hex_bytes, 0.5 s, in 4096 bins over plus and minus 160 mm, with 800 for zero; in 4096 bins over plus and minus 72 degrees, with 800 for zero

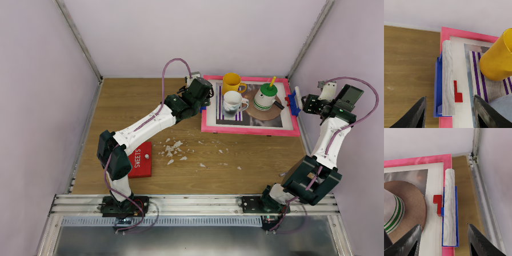R 483 676 537, -2 57 82, 99 13 -7, 36. L 32 675 570, 20 55 81, 96 -27 -6, 36. Camera 950, 0 86 51, 100 0 0

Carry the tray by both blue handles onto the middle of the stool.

7FE8028028007FF80097F7E97F48078067FE801977
